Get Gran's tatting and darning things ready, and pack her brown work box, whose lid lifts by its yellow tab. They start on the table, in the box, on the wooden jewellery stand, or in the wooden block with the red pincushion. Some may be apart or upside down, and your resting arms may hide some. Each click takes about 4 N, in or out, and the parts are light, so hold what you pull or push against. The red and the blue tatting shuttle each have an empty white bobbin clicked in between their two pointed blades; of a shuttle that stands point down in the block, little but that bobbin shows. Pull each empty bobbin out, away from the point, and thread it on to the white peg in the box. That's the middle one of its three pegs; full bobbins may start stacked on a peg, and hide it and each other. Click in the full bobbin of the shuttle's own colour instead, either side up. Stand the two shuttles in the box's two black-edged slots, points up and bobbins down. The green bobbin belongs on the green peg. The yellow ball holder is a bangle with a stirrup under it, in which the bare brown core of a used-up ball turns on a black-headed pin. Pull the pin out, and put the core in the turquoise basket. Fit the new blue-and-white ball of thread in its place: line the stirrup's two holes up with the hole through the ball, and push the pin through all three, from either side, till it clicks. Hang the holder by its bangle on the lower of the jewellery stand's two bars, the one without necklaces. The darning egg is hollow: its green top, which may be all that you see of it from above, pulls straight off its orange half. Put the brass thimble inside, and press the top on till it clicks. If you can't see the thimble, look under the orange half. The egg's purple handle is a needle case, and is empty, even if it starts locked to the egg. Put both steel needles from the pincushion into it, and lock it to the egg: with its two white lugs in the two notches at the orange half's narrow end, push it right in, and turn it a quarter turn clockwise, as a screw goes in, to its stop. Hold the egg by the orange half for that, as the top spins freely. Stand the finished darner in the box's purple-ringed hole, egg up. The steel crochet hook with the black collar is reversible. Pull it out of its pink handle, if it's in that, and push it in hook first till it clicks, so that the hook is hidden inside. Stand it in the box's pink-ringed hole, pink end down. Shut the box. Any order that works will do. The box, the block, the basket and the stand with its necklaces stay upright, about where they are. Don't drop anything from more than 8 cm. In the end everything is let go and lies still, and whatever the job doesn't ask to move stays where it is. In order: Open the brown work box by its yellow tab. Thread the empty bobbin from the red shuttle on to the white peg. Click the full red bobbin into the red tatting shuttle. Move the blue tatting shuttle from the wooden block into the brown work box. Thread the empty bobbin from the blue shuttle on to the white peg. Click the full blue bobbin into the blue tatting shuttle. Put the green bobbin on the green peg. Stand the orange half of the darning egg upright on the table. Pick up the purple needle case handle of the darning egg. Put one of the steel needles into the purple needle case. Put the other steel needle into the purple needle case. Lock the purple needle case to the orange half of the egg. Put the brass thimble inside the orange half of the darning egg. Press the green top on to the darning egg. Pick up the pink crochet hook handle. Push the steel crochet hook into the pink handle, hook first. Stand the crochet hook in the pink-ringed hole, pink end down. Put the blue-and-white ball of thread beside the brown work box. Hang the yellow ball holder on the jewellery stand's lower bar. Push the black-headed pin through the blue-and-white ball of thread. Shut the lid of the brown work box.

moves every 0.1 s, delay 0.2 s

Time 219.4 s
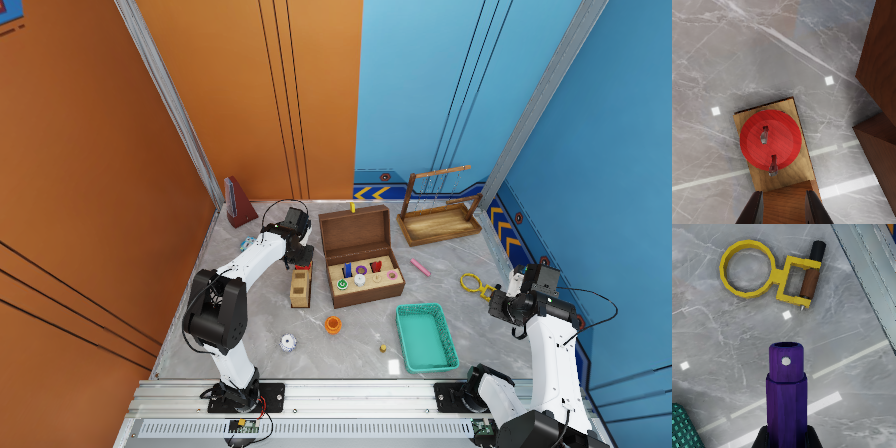C549 R615686331515589542590505457020 L472696379513593535596497473025

R450442539522471501490 L498502497
R446444541527466500490 L499502497
R442444545531461499490 L499502497
R438448546536457498490 L499502497
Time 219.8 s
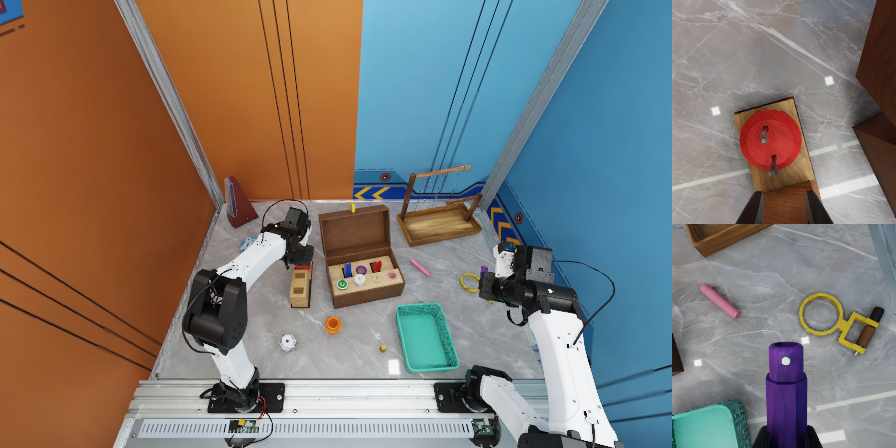C549 R601671342502581558598510483020 L472696379513593535596497473025

R436448546540453498490 L499502497
R434458542542451498490 L499502497
R432469536543450497490 L499502497
R433480528543450497490 L499502498
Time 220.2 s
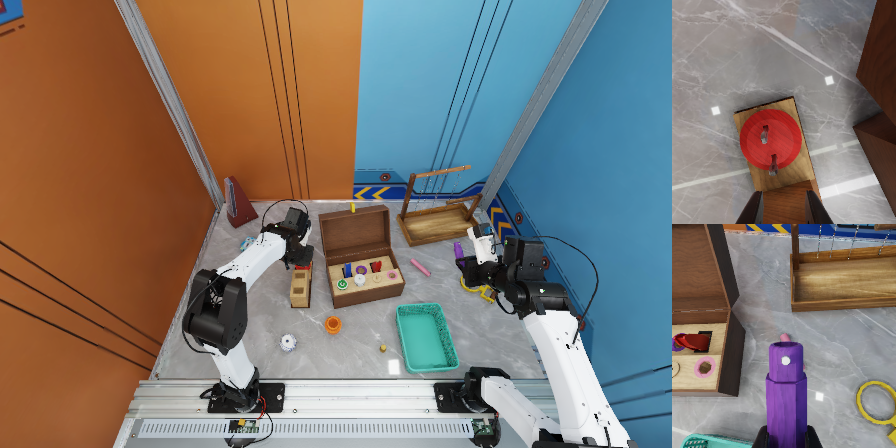C549 R584660355474561575596508526020 L472696379513593535596497473025

R434484522545451498490 L499501499
R441491513544455499490
R446495505544458500490
R457497497539466500490
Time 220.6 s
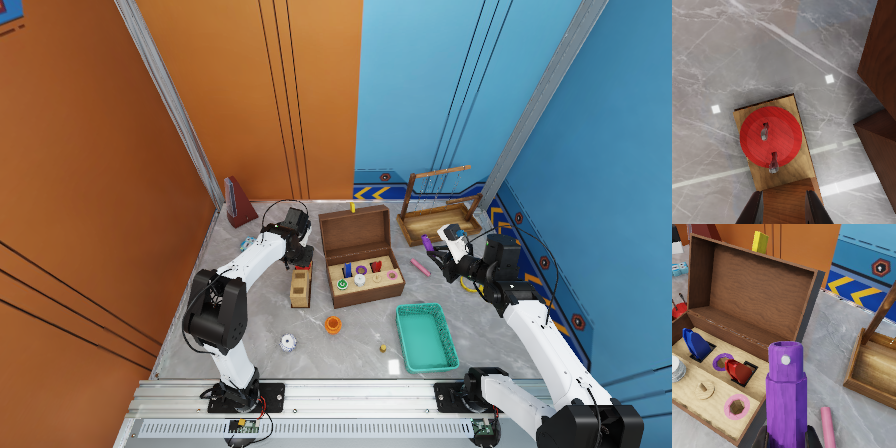C549 R567664365441540570575495566020 L472696379513593534596497474025

R467500493534472501490
R476506487529478501490
R481513484525482501490
R484519482521485501490
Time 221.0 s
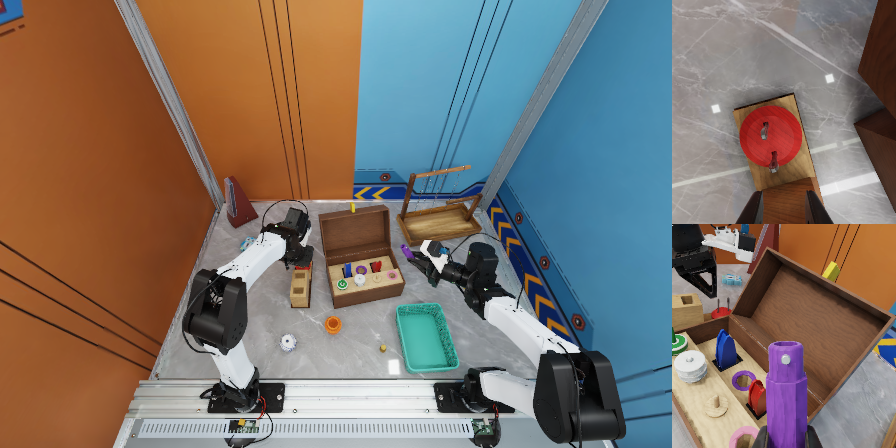C549 R555673366421523557552477582020 L471696378512593534596497474025

R486519482519487501490
R490505488517491501490
R493492493515493501490
R495483497513495501490
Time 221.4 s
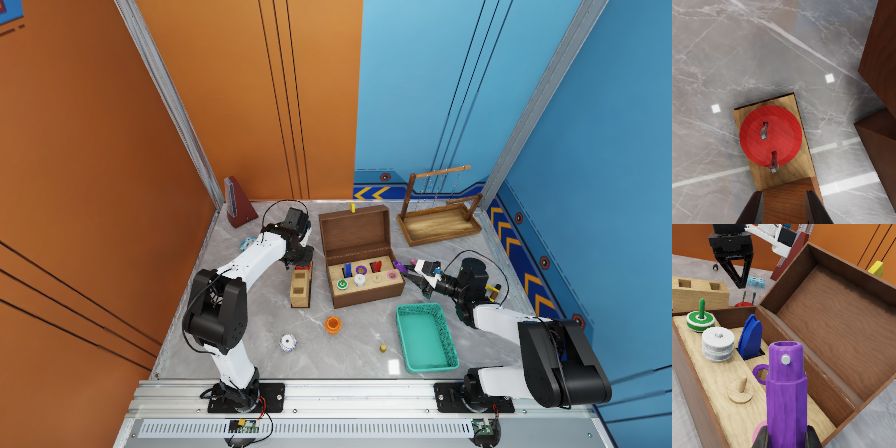C549 R551684361414517549543469585020 L471696378512593534596497474025

R496487498510496500490
R496491497506497500490
R497494497505497500490
R497494497504497500490
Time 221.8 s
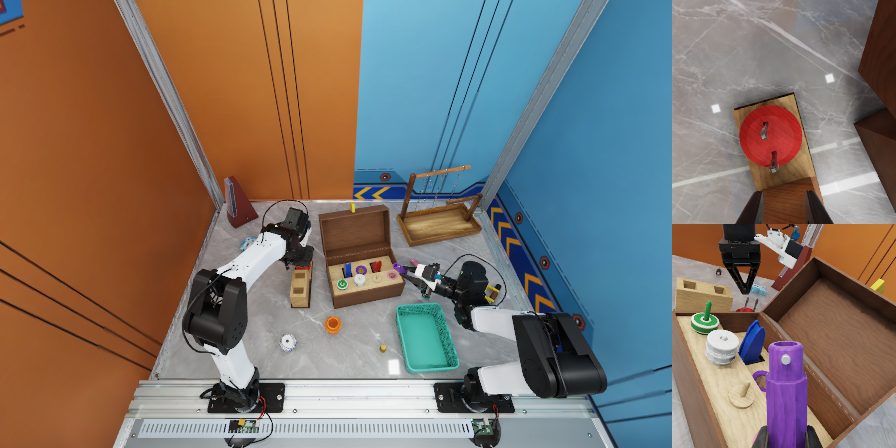C549 R551683361413512548541462583020 L471696378512593534596497474025

R497494497504497500490
R497495497503497500490
R497495497503497500490
R497495497503497500490
R497495497503497500490
R497495497503497500490
R497495498503497500490
R497495498503498500490
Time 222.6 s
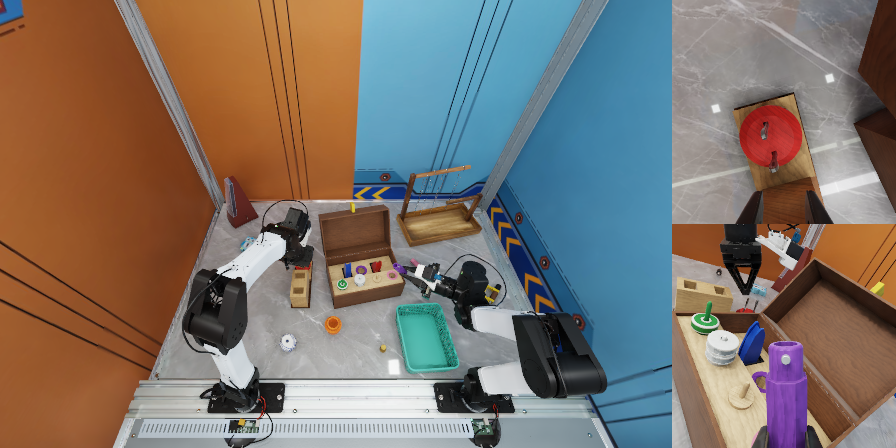C549 R551682361413512548540461583020 L471696378512593534596497474025

R498495499
R499495500
R499495500
R499495500
R499495500
R499495500
R499495500
R499495500
R499496500
R499496500
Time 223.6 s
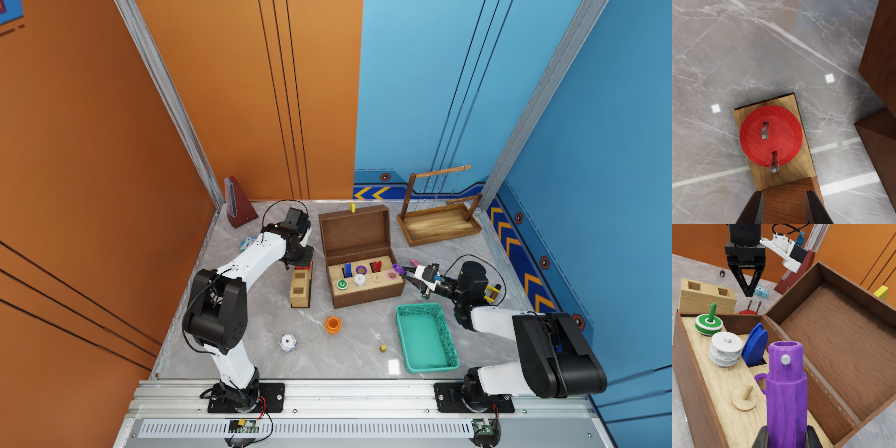C549 R550682360412512546539460583020 L471696378512593534596497474025

R500497500
R500497500
R500497501
R500497501 L498507504500500501500
R500497501 L496513509499500502500
R500497501 L496518513
R500497501 L497518517500500502500
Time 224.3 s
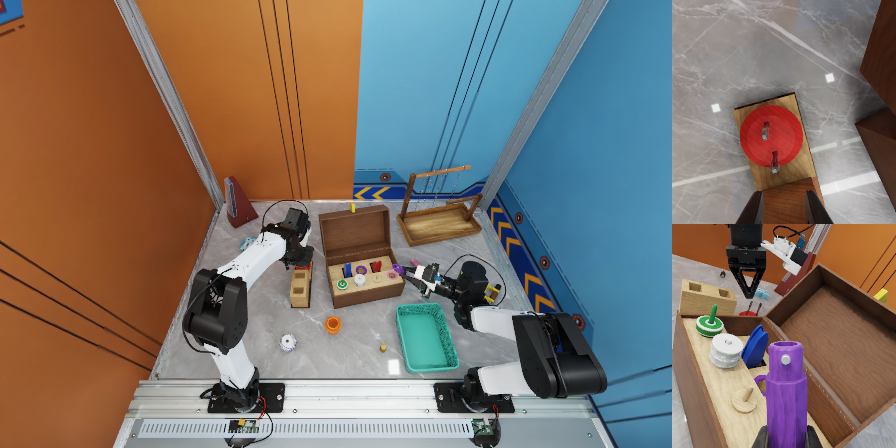C549 R550682360412511546538460583020 L471697379512594533596497474025

R500497501 L500507515
R500498501 L502498513504501500500
R500498501 L503491512506501500500
L502490511505501499500
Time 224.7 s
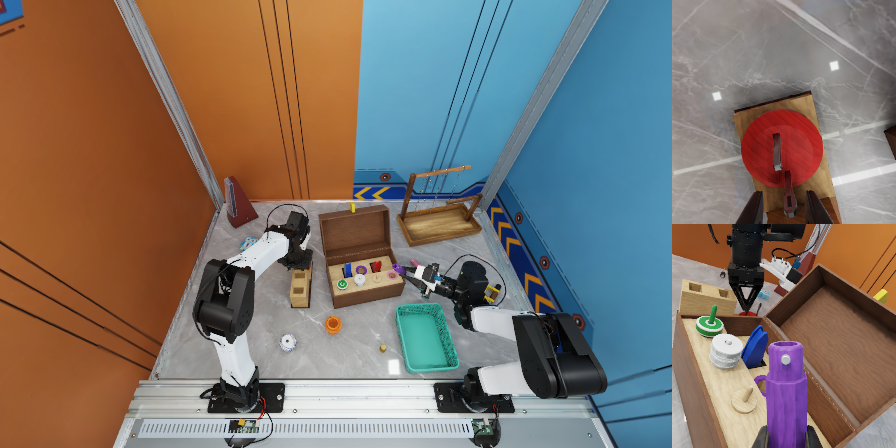C549 R550682360412511546538460583020 L469705380509596528597498475025

L502490510505501499476
L503490509505501499475
L503490509505501499491
L503490509505501499500
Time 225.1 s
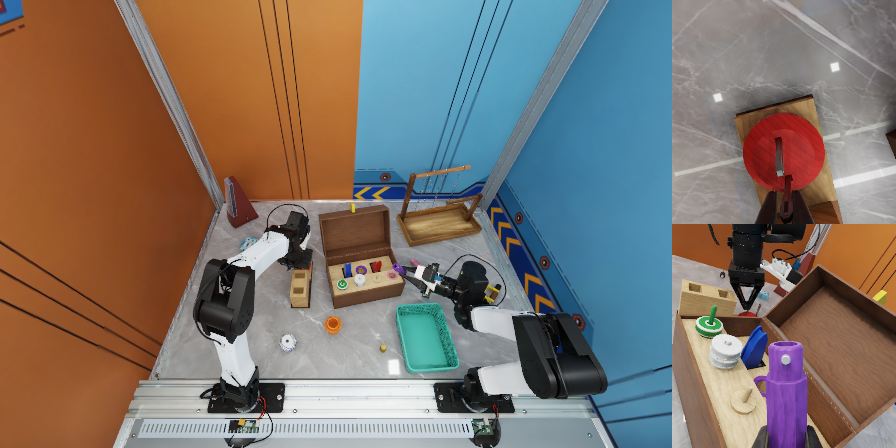C549 R550681360412511546538459583020 L469705380509595529597498475007

L503490509505501499500
L503490509505501499500
L503490509505501499496
L503490509505500499496
L503490509504500499496
L503491509504500499496
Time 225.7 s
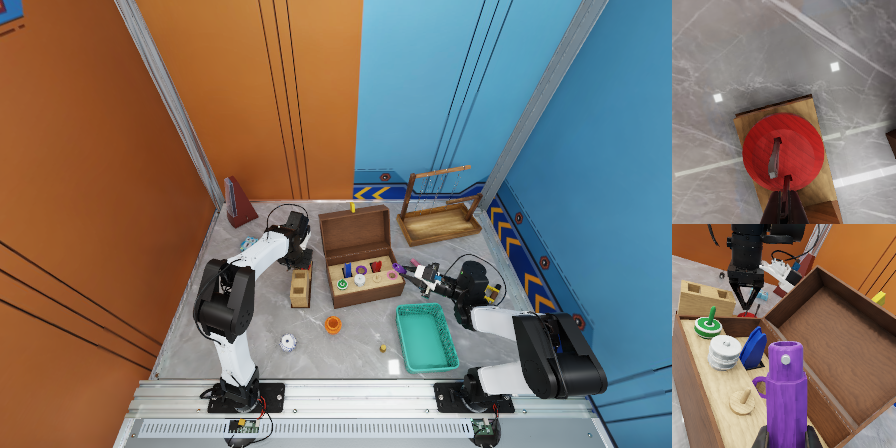C549 R550681360412511546538459583020 L469705380509595529597498474005

L503490509504500499496
L503489509504500499496
L503478508504500499496
L502467508504500499496
L504454502505502499496
L505447496505504499496
L506436483505506498496
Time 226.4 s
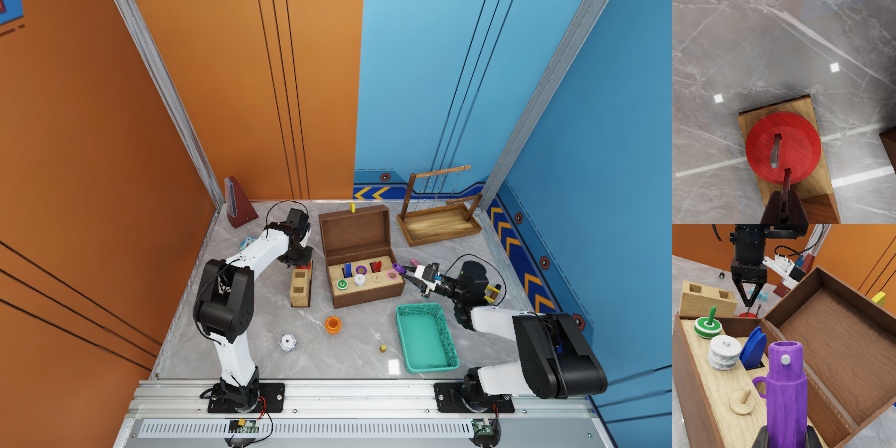C549 R550681360412511546538459583020 L470701382509595529597498474005

L504431471504509497496
L510432461503513497496
L518436456502517496496
L535442454504525495496
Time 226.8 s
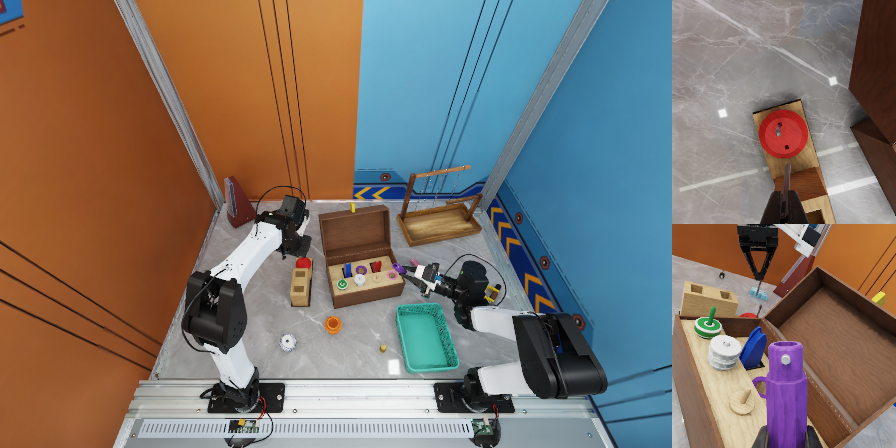C549 R550681360412511546538459583020 L470683381512592537595499470005

L546446452505530493496
L559455453507535492496
L568460457510538490496
L575469462512541489496
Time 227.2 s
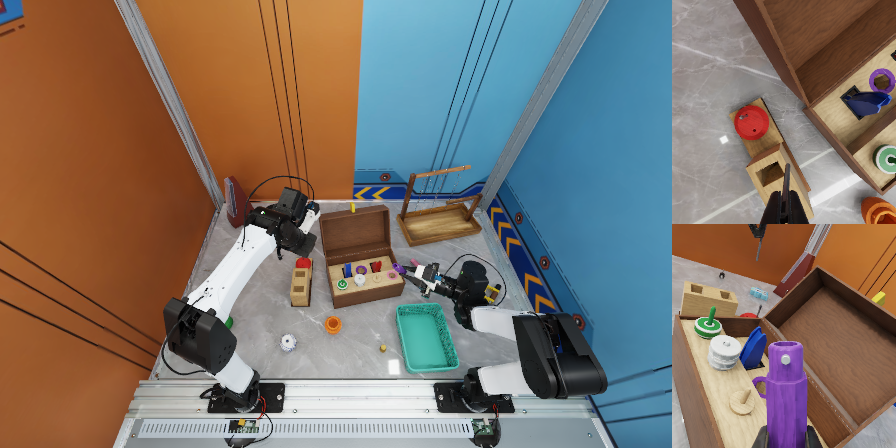C549 R550681360412511546538459583020 L481664370526588540586498448005

L580474468515542488496
L581476474517541486496
L582478477518540485496
L575483481517536485496
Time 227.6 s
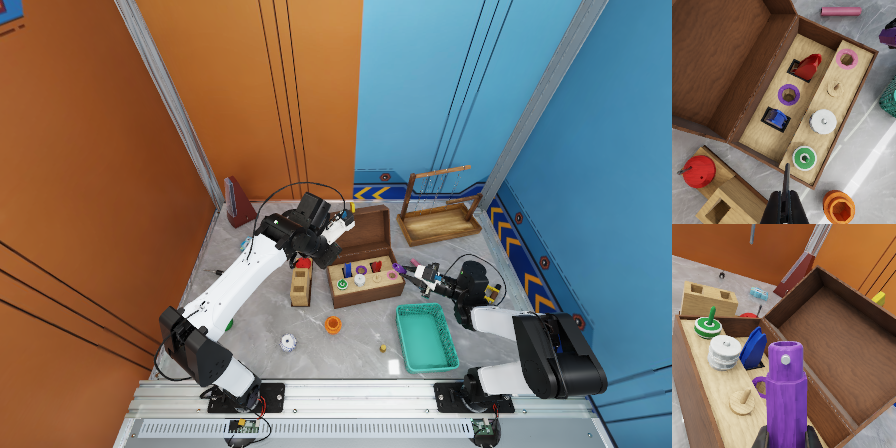C549 R550681360412511546538459583020 L503657358548581534558500419005

L570489484515533487496
L559497488512527489496
L549500490510522491496
L537506495507515493496
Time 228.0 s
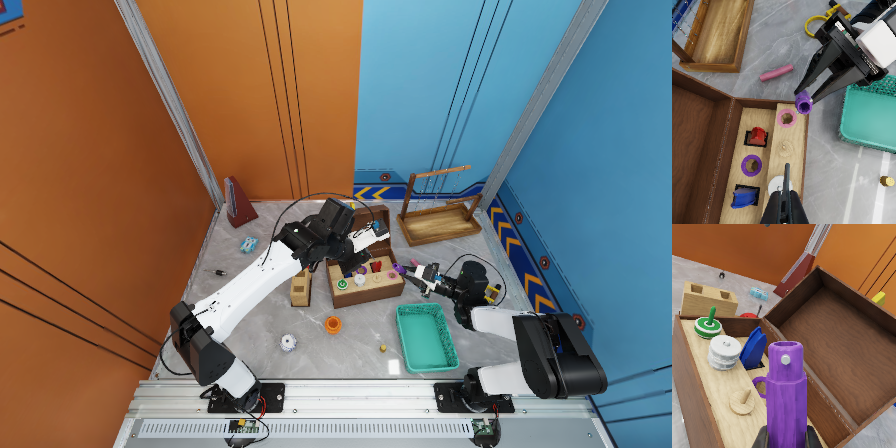C549 R550681360412511546538459583020 L524652353568569526527510404005

L528512498504510494496
L519512499501506496496
L513508498500505497496
L510502496500504497496
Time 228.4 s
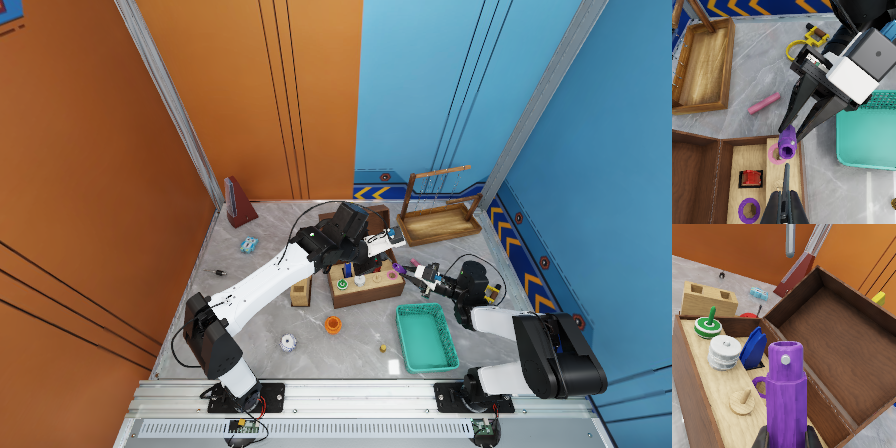C549 R550681360412511546538459583020 L534654352574563522516516402005

L508500494500504497496
L507501494499504498496
L506502493498504499496
L506502493498504499496
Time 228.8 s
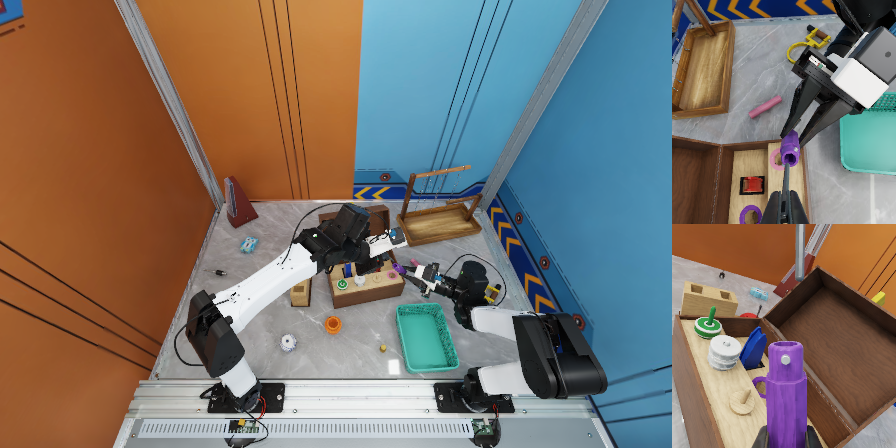C549 R550681360412511546538459583020 L535655353575562522515517403005

L506502493498503499496
L506502493498503499496
L506502494498503499496
L506502494498503499496
L506502494498503499496
L506502494498503499496
L506502494498503499496
L505502494498503499496
L504501496
L502500498
hold
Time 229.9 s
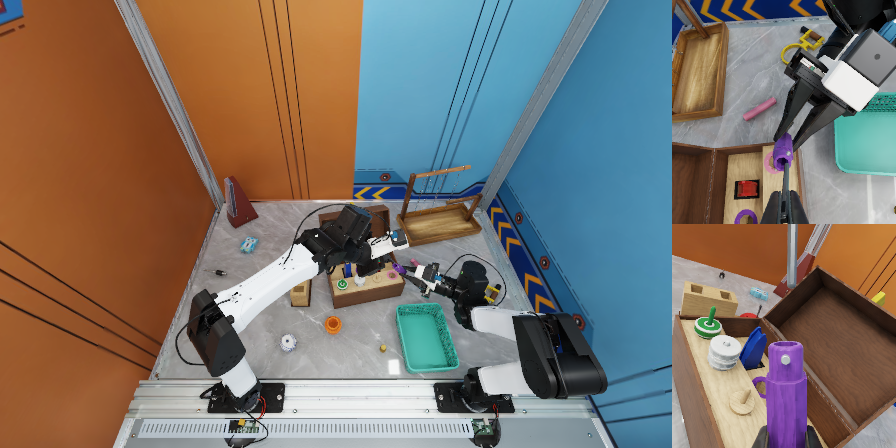C549 R550681360412511546538459583020 L536655352576562520513515402005

hold
hold
L500505503
L498510507500499499496
L498515510
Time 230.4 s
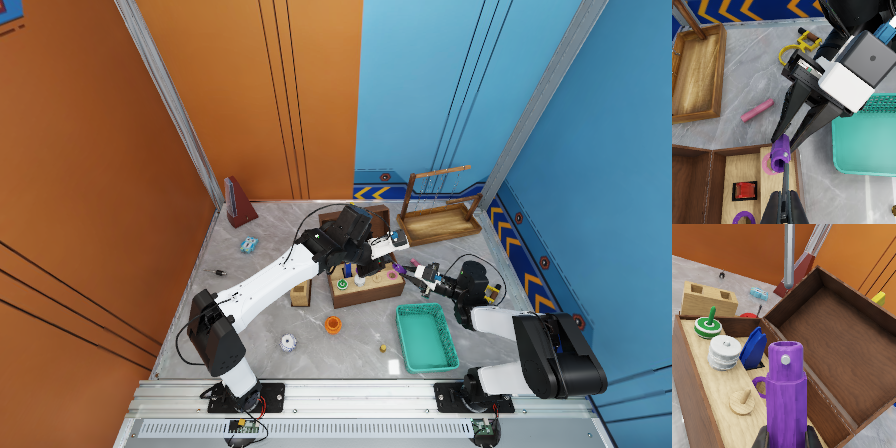C549 R550681360412511546538459583020 L537655352576562519512515402005

L498519509
L498513509
L498506507
L499502505
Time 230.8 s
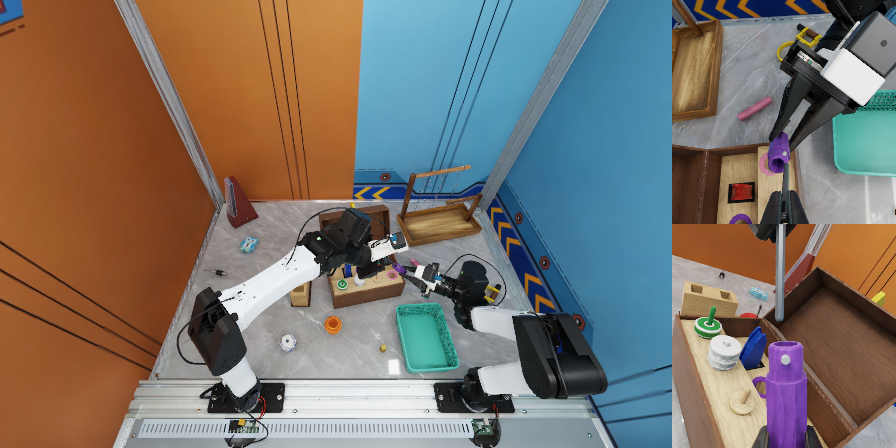C549 R550681360412511546538459583020 L537659352576562518512514402005

L498501504
L498502503
L497503503
L497503503
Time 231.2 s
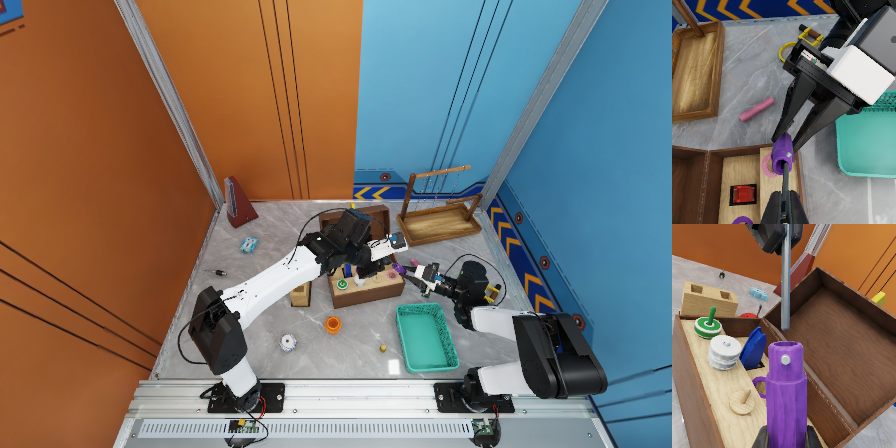C549 R550681360412511546538459583020 L537660353577561518512515402005

L497503503
L497503503
L497503503
L497503503
L497503503
L497503502
L498503501
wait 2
